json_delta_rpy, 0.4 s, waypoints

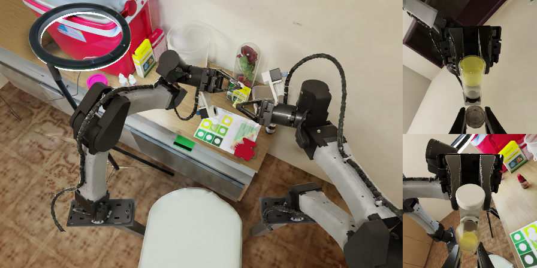R 234 -127 251, 36 92 -17, 61 -36 -71, 19. L 281 -116 283, -39 -91 12, 61 -35 -71, 22. Camera -147 -20 827, 46 1 -89, -1 -100 -1

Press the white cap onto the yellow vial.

{"right": {"position": {"x": -0.1, "y": 0.2, "z": 0.0}, "grip": 0.06}, "left": {"position": {"x": 2.3, "y": -2.4, "z": 4.3}, "rotation": {"roll": -1.1, "pitch": 0.1, "yaw": 1.0}, "grip": 0.18}}
